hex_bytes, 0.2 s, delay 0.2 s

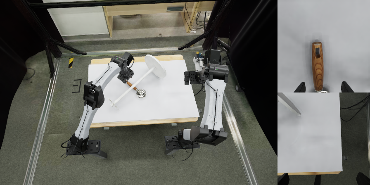R 287 691 442, -2 89 45, 100 0 3, 95. L -95 925 594, 15 98 14, 66 -20 72, 51. Camera 997, -2 88 47, 100 2 0

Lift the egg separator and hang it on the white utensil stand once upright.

8008008008008008000007E07FE8908057FC806775
